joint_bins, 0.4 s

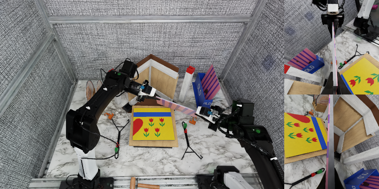R joints -2 47 47 -39 -42 -61, 245 -200 262, 61 66 -45, 78 -38 49, 6. L joints -25 107 105 -59 68 90, 304 -13 313, -23 -91 -34, -78 38 -49, 6. Camera -151 66 873, 65 -1 -76, -2 -100 0

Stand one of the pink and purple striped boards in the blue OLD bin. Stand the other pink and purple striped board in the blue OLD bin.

128 128 128 128 128 128 0 128 128 127 128 129 129 80
